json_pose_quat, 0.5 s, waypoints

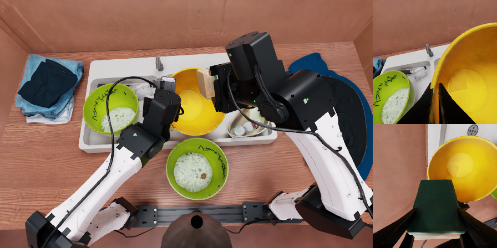R 298 -40 416, 57 41 -71, -74 -13 -66, 55. L 350 101 286, 87 1 -49, -10 -98 -19, 6. Camera 3 19 887, 38 2 -93, -3 -100 -4
{"right": {"position": [0.298, -0.040, 0.416], "rotation": [0.360, -0.741, 0.555, -0.115], "gripper": 0.055}, "left": {"position": [0.350, 0.101, 0.286], "rotation": [0.059, -0.859, 0.091, -0.501], "gripper": 0.006}}

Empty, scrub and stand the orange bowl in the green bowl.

{"right": {"position": [0.332, -0.019, 0.460], "rotation": [0.424, -0.734, 0.523, -0.092], "gripper": 0.014}, "left": {"position": [0.340, 0.087, 0.304], "rotation": [0.151, -0.764, 0.198, -0.595], "gripper": 0.000}}
